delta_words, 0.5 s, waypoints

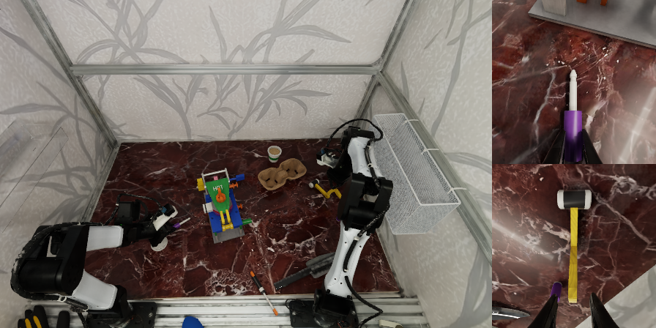R 342 784 538, -1 100 -1, 81 1 58, 34. L -280 876 403, 57 71 41, 59 0 -81, 16. Camera 892, 0 78 63, 100 0 0

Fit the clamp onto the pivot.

R right 0 tipaway 0 open 1 L right 2 up 32 near 3 tipaway 0 close 16
